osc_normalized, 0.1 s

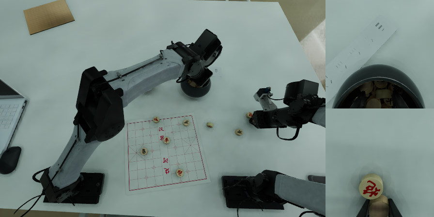R 244 -380 14, 22 2 -98, 7 -100 0, 25. L 420 -155 80, 38 -43 -82, -74 -67 0, 36. Camera 58 -3 561, 40 1 -92, 2 -100 -1

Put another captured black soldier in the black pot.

[0.004, 0.002, 0.038, -0.001, -0.005, 0.000, 0.71, -0.012, 0.020, 0.065, -0.017, 0.002, 0.007, 0.25]
